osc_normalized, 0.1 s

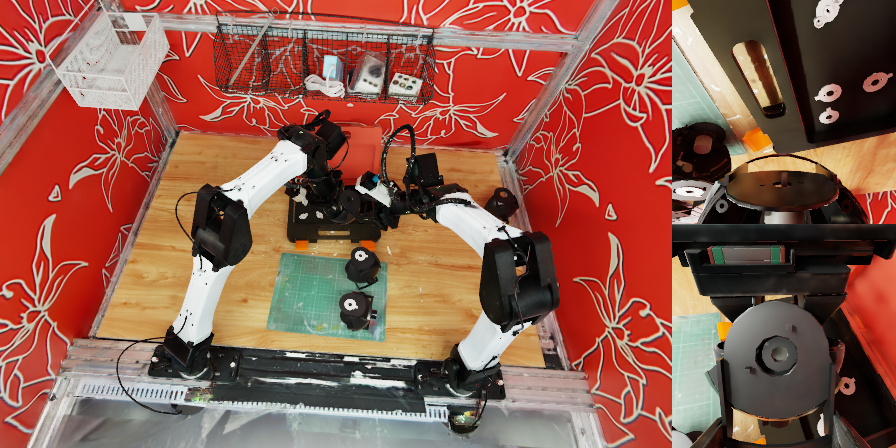R 367 -68 160, 22 77 -60, 97 -21 8, 59. L 384 1 136, 0 -37 -93, 98 -20 8, 21. Camera -153 -9 897, 54 1 -84, 6 -100 2

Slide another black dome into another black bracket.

[0.000, 0.000, 0.000, 0.000, 0.000, 0.000, 0.02, -0.016, 0.016, 0.001, 0.016, 0.023, -0.011, 0.16]
